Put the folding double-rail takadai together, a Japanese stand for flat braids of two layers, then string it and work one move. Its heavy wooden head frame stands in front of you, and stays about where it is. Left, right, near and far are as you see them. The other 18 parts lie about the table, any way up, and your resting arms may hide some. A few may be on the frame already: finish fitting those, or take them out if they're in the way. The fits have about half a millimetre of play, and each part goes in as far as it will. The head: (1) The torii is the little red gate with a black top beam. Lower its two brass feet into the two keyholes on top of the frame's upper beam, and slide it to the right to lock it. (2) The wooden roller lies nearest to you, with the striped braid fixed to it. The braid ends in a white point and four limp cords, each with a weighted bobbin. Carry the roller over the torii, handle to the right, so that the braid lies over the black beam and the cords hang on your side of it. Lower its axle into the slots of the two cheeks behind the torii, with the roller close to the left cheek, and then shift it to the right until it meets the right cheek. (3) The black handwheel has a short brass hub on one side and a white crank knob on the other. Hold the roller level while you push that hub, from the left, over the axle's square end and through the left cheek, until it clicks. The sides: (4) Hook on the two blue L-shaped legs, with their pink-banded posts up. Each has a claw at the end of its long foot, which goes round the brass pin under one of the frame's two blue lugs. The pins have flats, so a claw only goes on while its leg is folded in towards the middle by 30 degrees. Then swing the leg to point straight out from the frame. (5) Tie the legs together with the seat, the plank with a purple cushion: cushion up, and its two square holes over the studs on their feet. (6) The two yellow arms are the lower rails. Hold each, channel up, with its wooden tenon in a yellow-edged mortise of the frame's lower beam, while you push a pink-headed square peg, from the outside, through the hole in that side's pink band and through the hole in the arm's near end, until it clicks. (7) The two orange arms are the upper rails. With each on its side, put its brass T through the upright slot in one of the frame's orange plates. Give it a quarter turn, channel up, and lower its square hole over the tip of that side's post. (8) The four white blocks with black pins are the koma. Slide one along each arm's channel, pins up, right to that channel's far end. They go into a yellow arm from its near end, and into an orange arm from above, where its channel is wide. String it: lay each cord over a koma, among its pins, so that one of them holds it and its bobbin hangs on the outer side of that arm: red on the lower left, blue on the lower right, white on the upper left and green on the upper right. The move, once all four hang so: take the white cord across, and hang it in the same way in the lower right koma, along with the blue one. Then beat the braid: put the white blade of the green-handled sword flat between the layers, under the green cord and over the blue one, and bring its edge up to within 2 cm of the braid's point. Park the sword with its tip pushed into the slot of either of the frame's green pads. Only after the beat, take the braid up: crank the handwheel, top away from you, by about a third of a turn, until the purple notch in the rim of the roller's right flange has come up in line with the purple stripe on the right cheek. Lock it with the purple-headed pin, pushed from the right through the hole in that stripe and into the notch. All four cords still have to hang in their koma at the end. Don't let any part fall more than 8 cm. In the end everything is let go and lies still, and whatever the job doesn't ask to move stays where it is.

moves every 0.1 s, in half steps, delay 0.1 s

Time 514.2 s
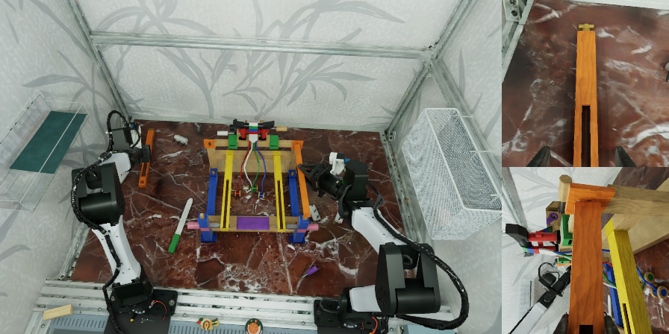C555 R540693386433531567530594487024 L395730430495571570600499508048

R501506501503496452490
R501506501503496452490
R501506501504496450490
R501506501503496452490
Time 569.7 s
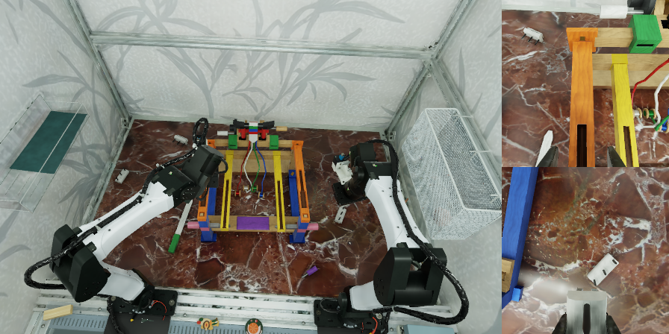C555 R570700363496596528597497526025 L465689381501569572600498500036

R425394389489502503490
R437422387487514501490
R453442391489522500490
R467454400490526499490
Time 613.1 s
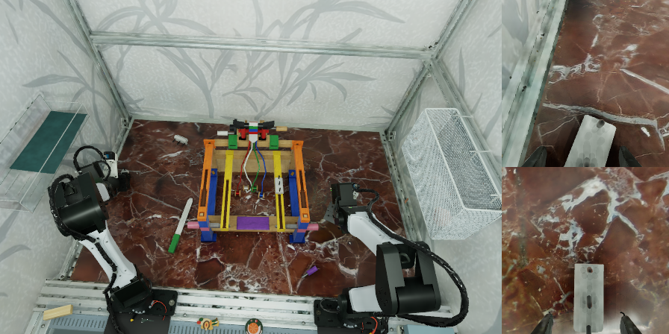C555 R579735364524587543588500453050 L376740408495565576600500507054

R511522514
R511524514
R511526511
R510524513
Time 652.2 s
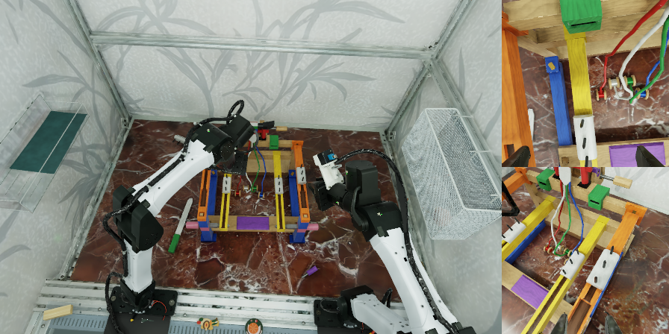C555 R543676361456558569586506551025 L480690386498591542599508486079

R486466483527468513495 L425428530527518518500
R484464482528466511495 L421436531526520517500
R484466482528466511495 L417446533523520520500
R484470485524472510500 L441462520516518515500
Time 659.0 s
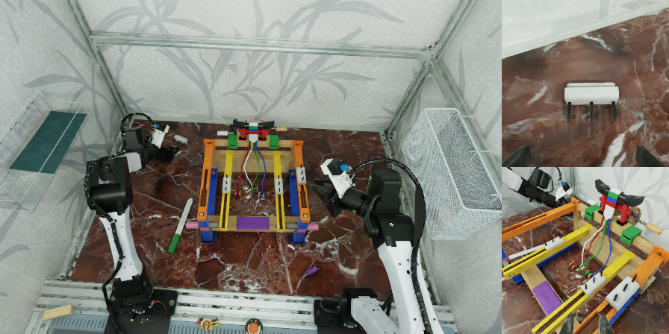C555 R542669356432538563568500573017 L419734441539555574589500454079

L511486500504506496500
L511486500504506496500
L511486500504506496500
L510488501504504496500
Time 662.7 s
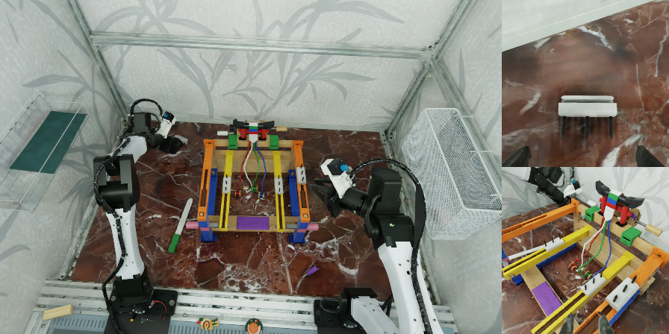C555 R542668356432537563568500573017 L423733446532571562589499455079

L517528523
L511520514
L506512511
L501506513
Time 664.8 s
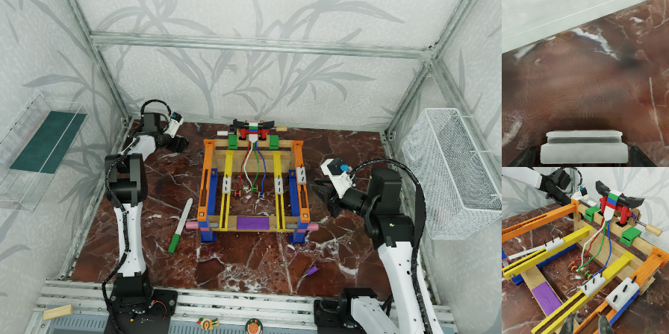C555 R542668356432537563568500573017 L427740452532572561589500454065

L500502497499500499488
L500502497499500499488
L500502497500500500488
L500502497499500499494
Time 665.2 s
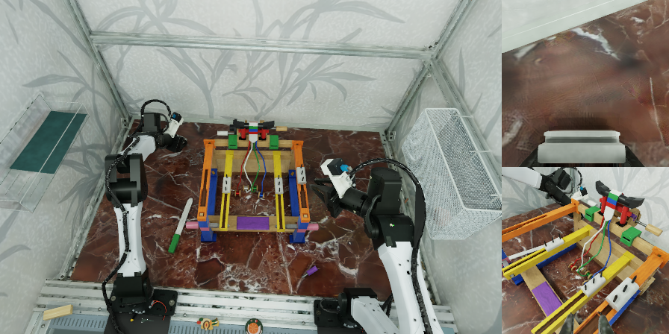C555 R542668356432537563568500573017 L427740452532572561589499454056

L500502497499500499494
L500502497500500500494
L500502497500500500504
hold
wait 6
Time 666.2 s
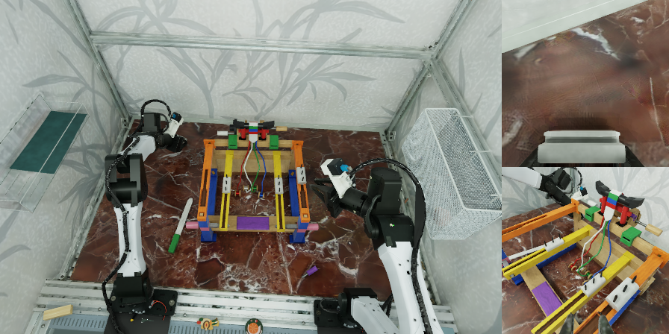C555 R542668356432537563568500573017 L427740452532572562589499454056

L501502496
L501502496
L500502494
L500502494
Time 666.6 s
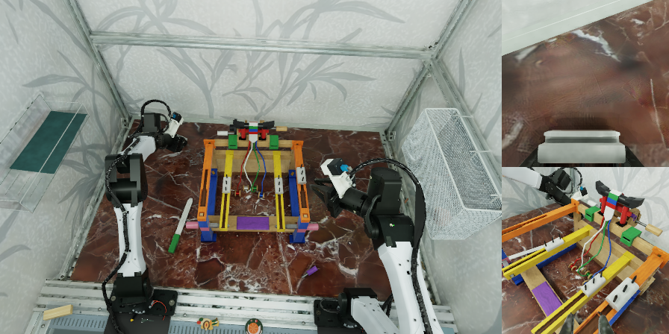C555 R542668356432537563568500573017 L427740453532571562589500454056

L500502494
L500502494
L500502494
L500502494
L500502494
L500502494
L500502494
L500502494
L501470493496498499500
L503436492494498497500
L521414479486490486500
L539392472482484476500
L549380470480478469500
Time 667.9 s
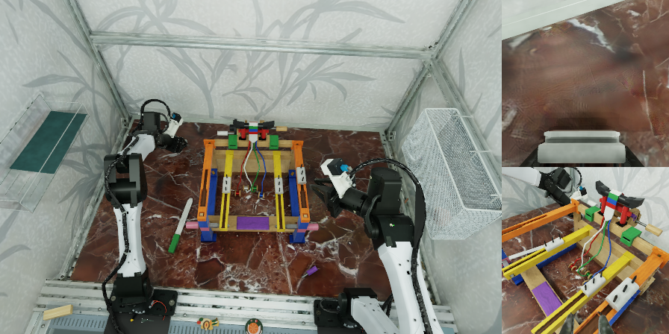C555 R542668356432537563568500573017 L428739448533577555590491458056

L555372473483474466500
L549372473481472465500
L544382467479470462500
L538388462476468462500
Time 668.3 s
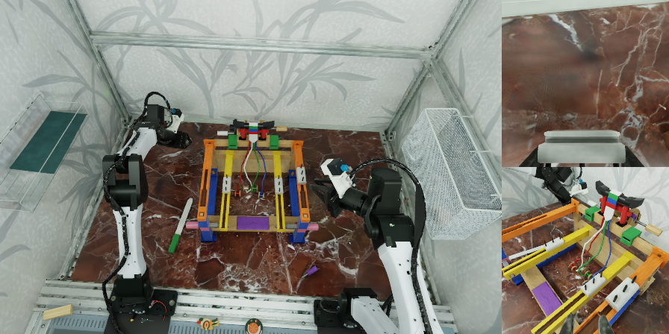C555 R542668356432537563568500573017 L435728441536580548593474473056

L535392456473468462500
L532390453472468463500
L531388452473468465500
L528390446472468466500
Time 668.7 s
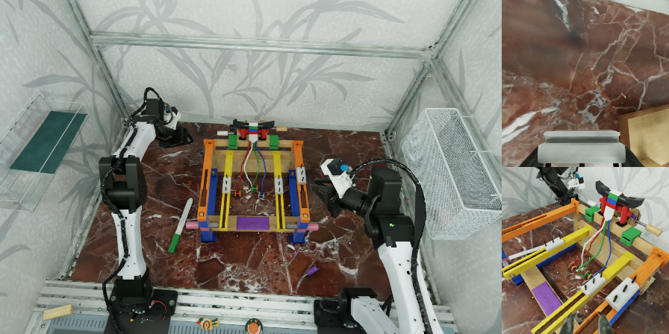C555 R542668356432537563568500573017 L439720433540583540591458496056

L528394440470468468500
L527396439469468469500
L527400436469468469500
L527402431469466469500
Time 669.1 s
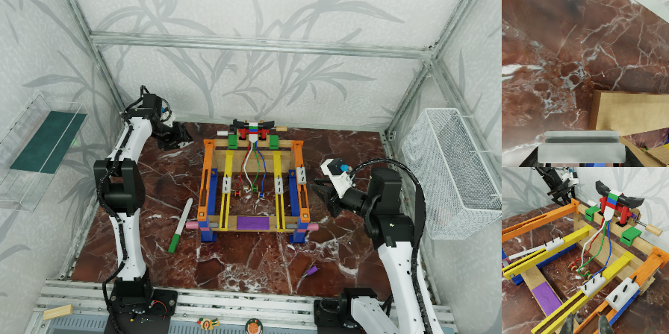C555 R542668356432537563568500573017 L441711424544584531584449520056

L527404428466466469500
L527406425466466469500
L528412421466466469500
L528414418465464470500
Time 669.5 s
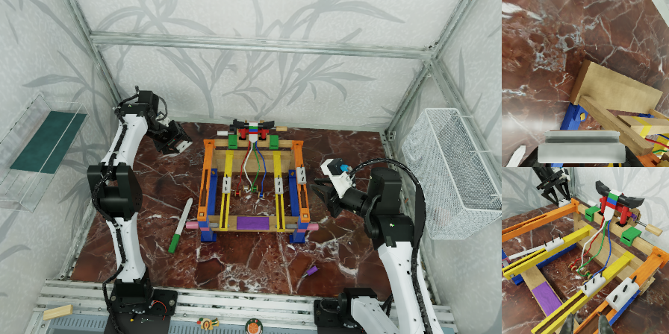C555 R542668356432537563568500573017 L443702414548584524573446543056

L529416414465464470500
L531424409462464470500
L534432407459464470500
L536438407459464470500
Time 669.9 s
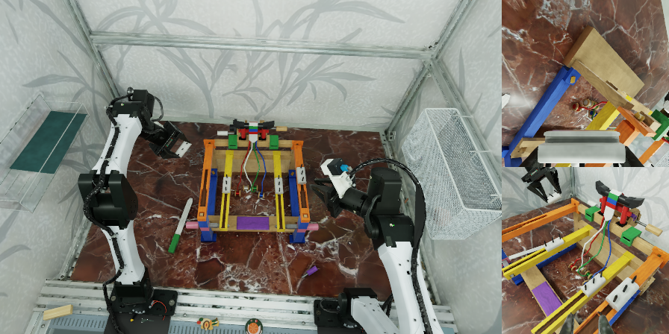C555 R542668356432537563568500573017 L446693402553583519557449564056

L539438406459464470500
L532448431470474476500
L532448431470474476500
L535450428467472476500
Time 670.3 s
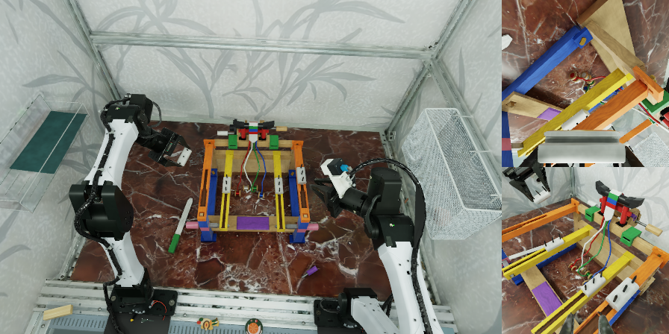C555 R542668356432537563568500573017 L449687391557581514542456579056

L529460436470478479500
L535454431469476478500
L538454425467474476500
L532464436472478480500
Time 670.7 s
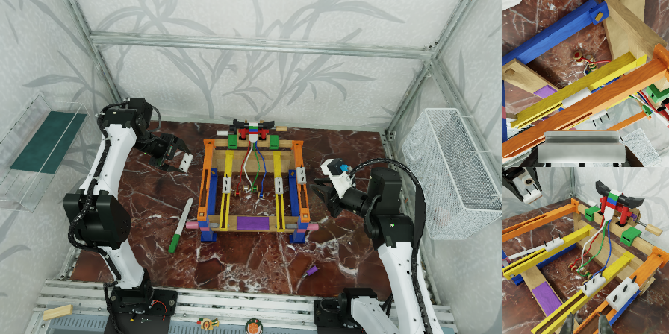C555 R542668356432537563568500573017 L453684381561579510529466589056

L536462432470478479500
L539462432467474479500
L545470423462472479500
L548470423460472478500
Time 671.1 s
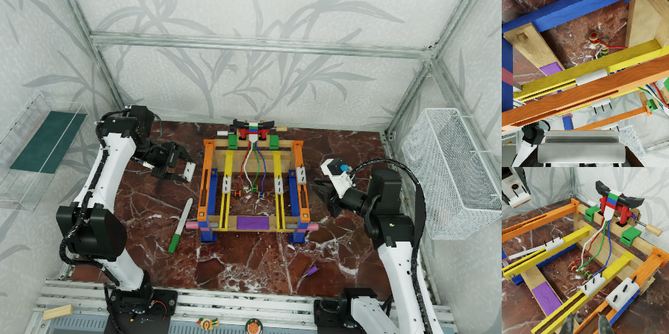C555 R542668356432537563568500573017 L457682370564577506517478596056

L546478433462472479500
L545486446465474479500
L537488466474480483500
L528494480482484485500
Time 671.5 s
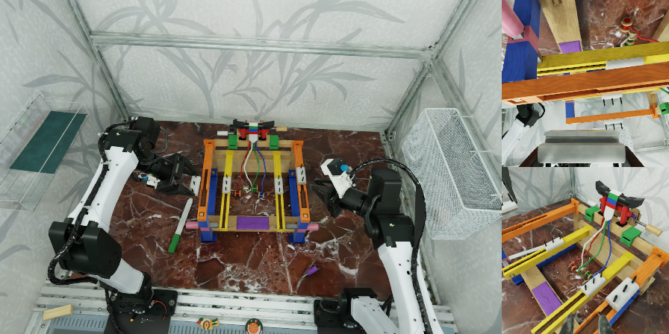C555 R542668356432537563568500573017 L462683360567574500506494600056

L523500489487488487500
L521506490490490487500
L521498493493494487500
L517492497497496489500
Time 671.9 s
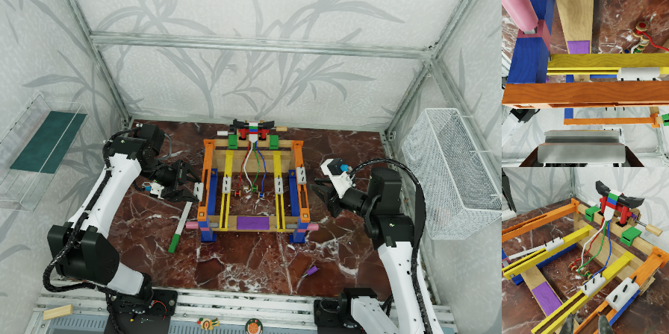C555 R542668356432537563568500573017 L464687358568573500500500600056

L514490500500498489500
L513494499500498489500
L513492499499498490500
L513490499499500490500
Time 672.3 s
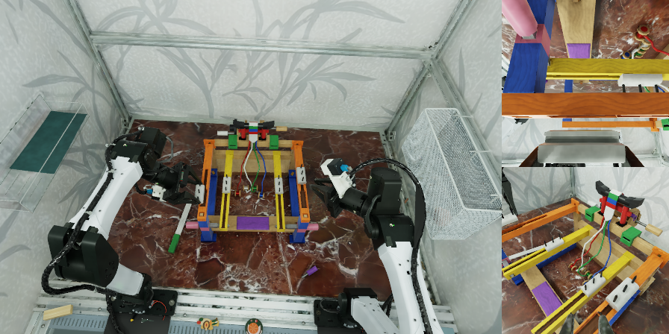C555 R542668356432537563568500573017 L464689358568573500499501600056

L511490500500500489500
L511490497499500490500
L511488497499500490500
L510482499501500490500
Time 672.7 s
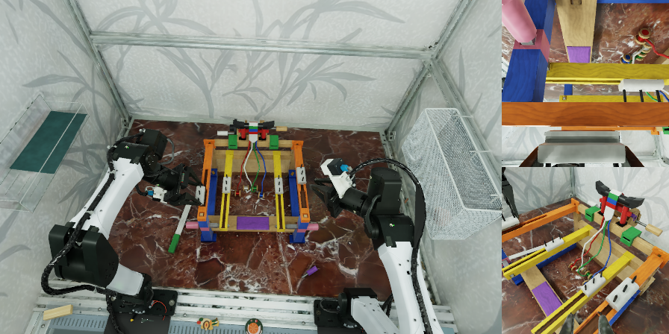C555 R542668356432537563568500573017 L464690359568573500499501600056

L511480497500500489500
L511480497499500490500
L511480497499500490500
L511480497499500490500
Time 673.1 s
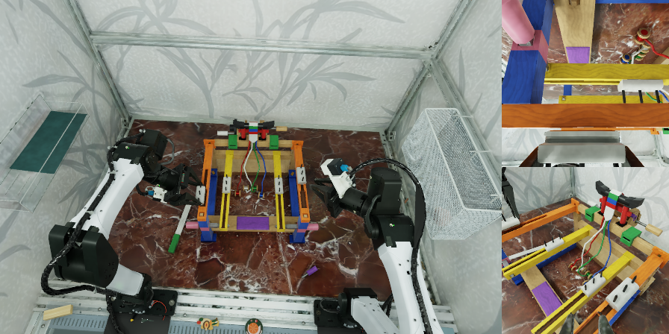C555 R542668356432537563568500573017 L464690359569573501499500600056

L511480497499500490500
L511480497499500490500
L510480496499500490500
L508480497500500492500
L507484499500500494500
L504486499
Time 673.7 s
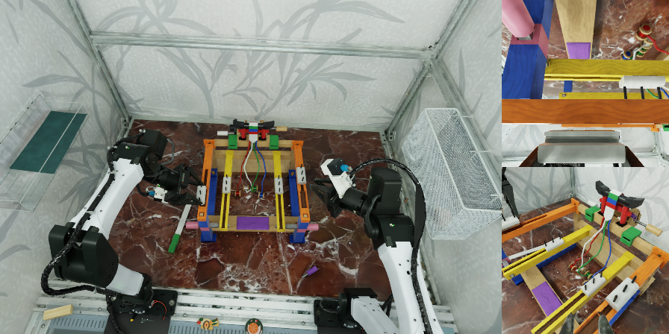C555 R542668356432537563568500573017 L465690359570571500499501600056

L504486499
L504486499
L504486499
L504486499
L504486499
L504488499
L503488500
L501492499
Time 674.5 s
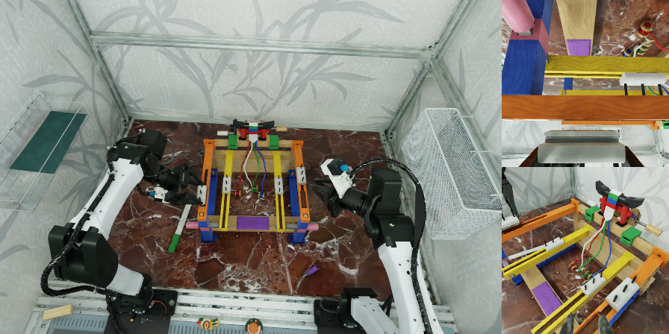C555 R542668356432537563568500573017 L466689358571570500499501600056

L500494500
L500496500
L500496500
L500496500
L500496500
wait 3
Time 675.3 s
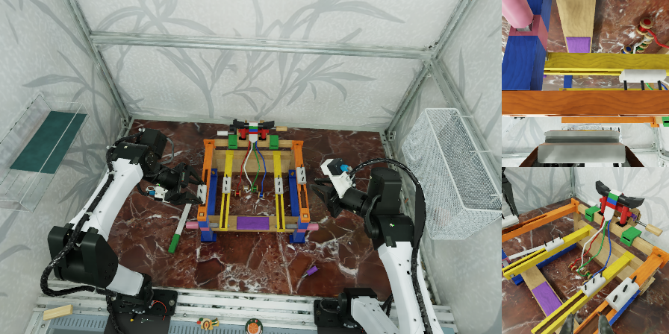C555 R542668356432537563568500573017 L466688359571570500499500600056

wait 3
L500504500
L501508501
L501510501
L501514501
L503518503
L503520503
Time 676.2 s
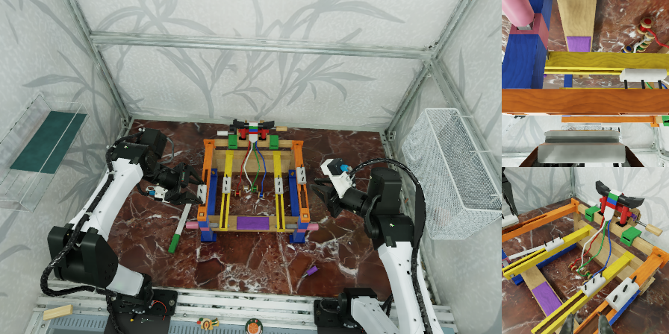C555 R542668356432537563568500573017 L466688359571570501499500600056

L501520501
L501518501
L500516500
L500516500
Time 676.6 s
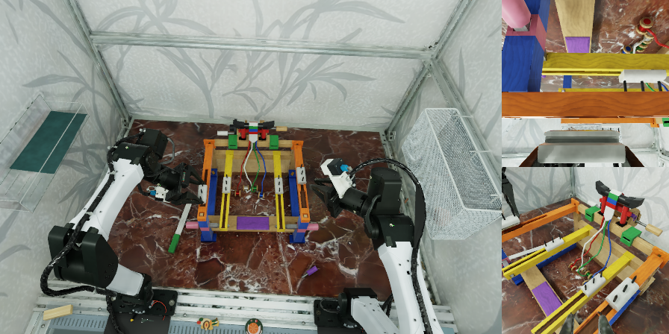C555 R542668356432537563568500573017 L466688359572570501499500600056

L500516500
L500514500
L500514500
L500514500
L500514500
L499514499
L499512499
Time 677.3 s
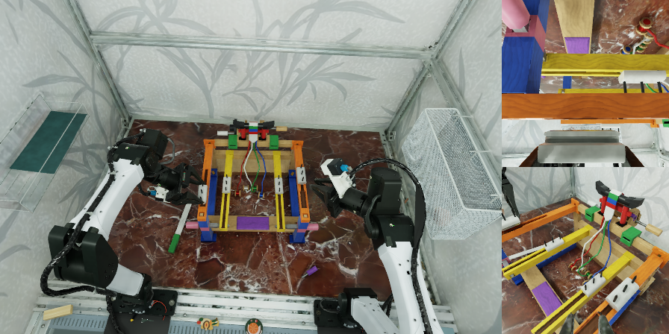C555 R542668356432537563568500573017 L466689359572570500499501600056

L500508500
L499506501
L499506501
L500506500
L500506500
L500506500
L500506500
L500506500
L500504500
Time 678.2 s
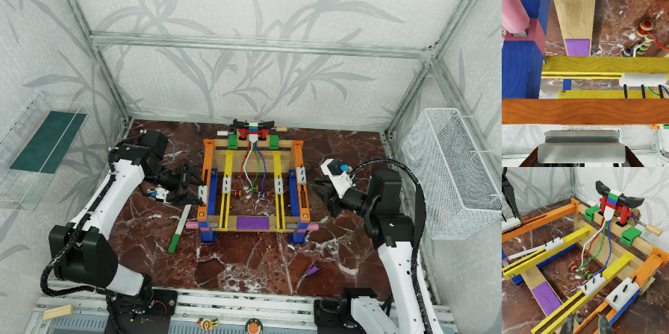C555 R542668356432537563568500573017 L466690359572570500499501600056

hold
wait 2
L500506500500500500509
L500508500
L500510500
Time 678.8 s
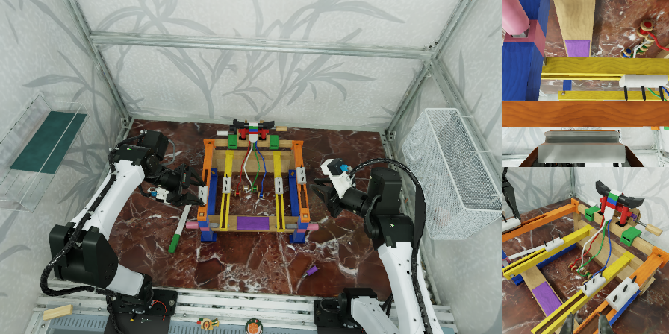C555 R542668356432537563568500573017 L466691359571570500499501600057

L500508500
L499506501
L499508501
L499506501
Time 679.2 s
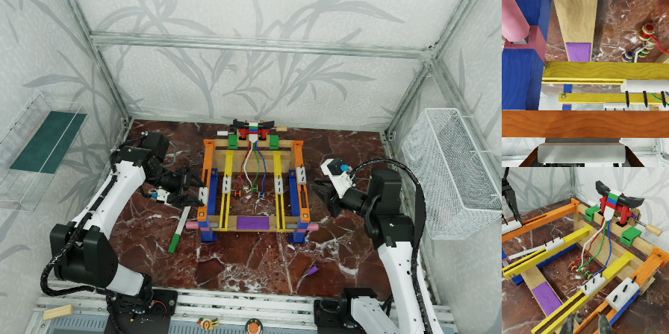C555 R542668356432537563568500573017 L466692359572570500499501600057

L499508501501500501500
L499504501
hold
hold
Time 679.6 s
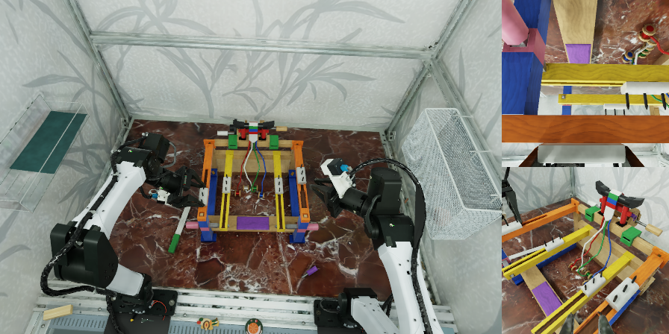C555 R542668356432537563568500573017 L466693359572570500499501600057

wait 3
L499502504
L497502508
L499502513
L499502516
L499502518
L497502523
L497502525
L497504525
L499504521
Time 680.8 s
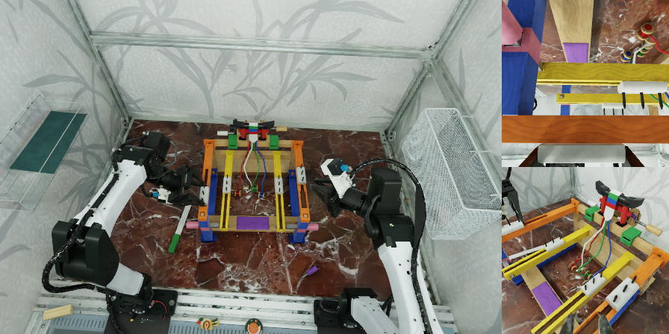C555 R542668356432537563568500573017 L467693360572569500499501600057

L497504517
L496504516
L496504516
L496504516
L496504516
L496504516
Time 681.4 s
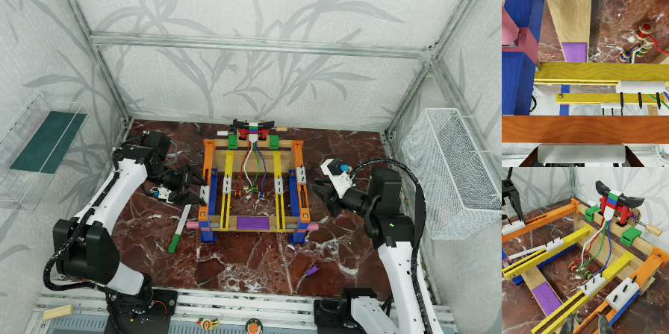C555 R542668356432537563568500573017 L467693361572569500499501600057

L496504513
L496504510
L496504510
L496504510
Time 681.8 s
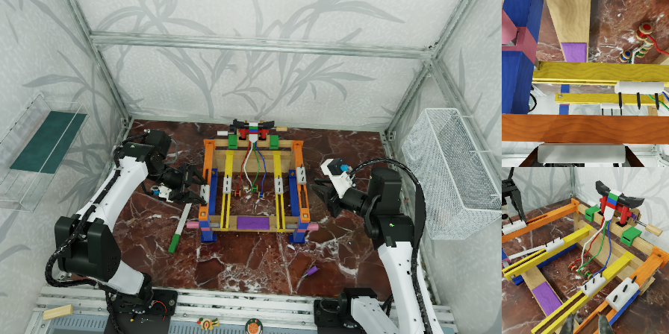C555 R542668356432537563568500573017 L467693361572569499500502600057

L497504508
L497504508
L497504514
L496504521
L496504524
L496504530506500503500
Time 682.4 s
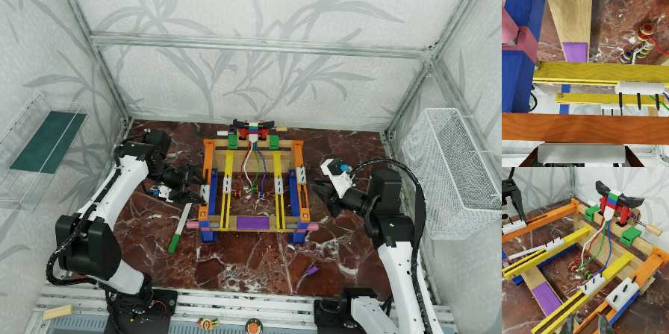C555 R542668356432537563568500573017 L467692361572569497500505600057

L497504534508498503500
L497504540511498503500
L497504545514498503500
L497506548514498503500
